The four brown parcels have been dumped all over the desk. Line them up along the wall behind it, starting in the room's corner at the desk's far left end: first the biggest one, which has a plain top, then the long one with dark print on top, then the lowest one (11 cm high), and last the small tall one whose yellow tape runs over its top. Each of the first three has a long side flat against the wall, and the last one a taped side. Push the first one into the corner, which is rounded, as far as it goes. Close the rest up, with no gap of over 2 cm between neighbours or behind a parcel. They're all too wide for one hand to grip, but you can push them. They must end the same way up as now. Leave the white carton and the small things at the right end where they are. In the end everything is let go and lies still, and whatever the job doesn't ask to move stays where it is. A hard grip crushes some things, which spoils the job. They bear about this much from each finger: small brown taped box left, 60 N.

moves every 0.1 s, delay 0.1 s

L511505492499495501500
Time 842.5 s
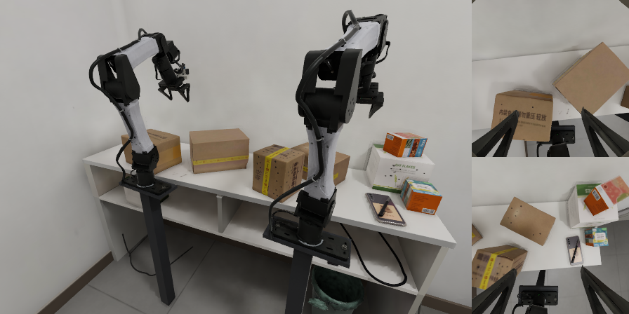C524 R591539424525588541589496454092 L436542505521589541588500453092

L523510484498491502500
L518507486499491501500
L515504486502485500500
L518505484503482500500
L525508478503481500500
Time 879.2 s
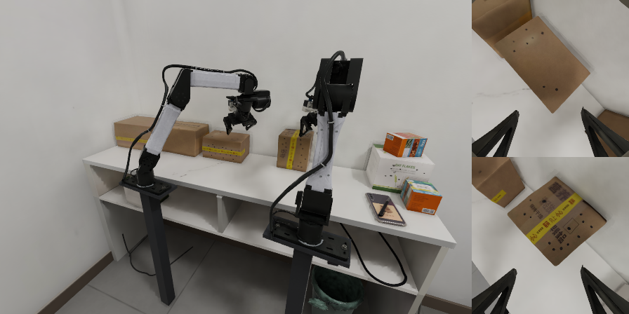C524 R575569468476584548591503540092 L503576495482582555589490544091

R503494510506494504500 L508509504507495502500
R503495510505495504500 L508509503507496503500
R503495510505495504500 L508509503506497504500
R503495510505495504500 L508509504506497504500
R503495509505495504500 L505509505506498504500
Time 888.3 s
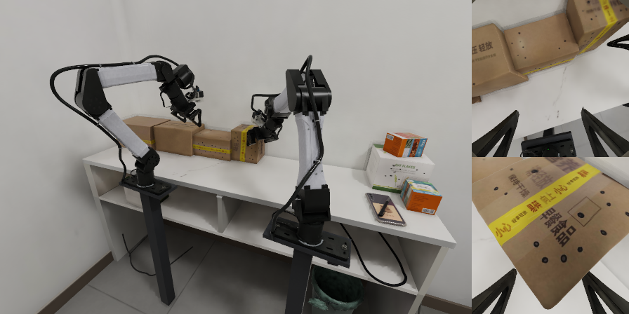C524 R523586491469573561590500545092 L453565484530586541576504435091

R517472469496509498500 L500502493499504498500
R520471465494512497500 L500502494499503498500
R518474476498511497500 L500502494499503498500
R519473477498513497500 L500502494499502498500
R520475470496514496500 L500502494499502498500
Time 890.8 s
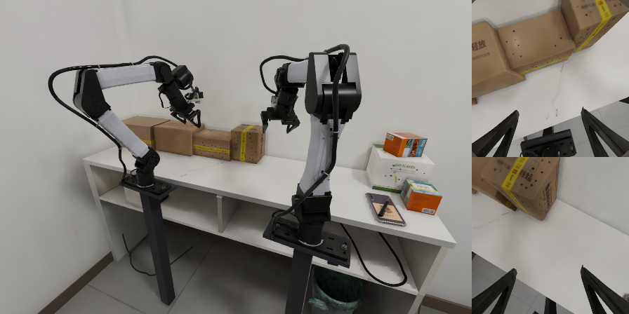C524 R537564460494587548599501510092 L453565482533586538574501433091

R502486497504502497500
R502486497504502498500
R502486497504502498500
R502486497504502498500
R502486497504502498500
R502486497504502497500
R502488497503501498500
R502492499
R502496499
R501497500
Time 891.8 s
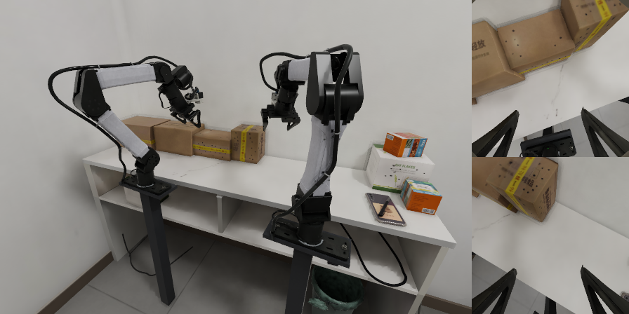C524 R537561459495586551600500509092 L453565482533586538574501433091

R502498500
R502498500
R502498499
R501498499
R501498499
R502498499
R502498499
R502498500
R502498499
R502498499
R502498499
R502498499
R502498499
R501498499
R501498500
R500498500
hold
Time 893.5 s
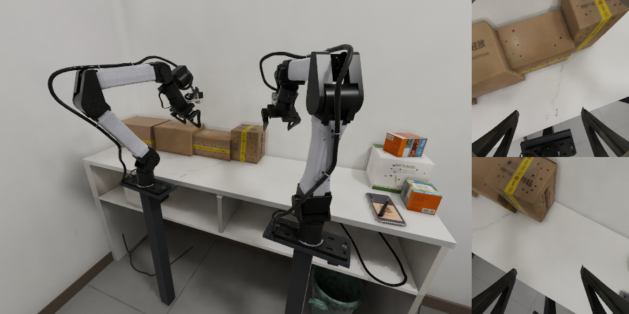C524 R538560459496586551600499509092 L453565482533586538574501433091

hold
hold
hold
hold
hold
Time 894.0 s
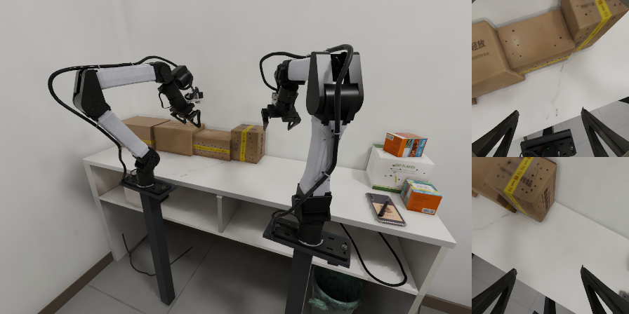C524 R538560459496586551600499509092 L453565482533586538574501433091

done
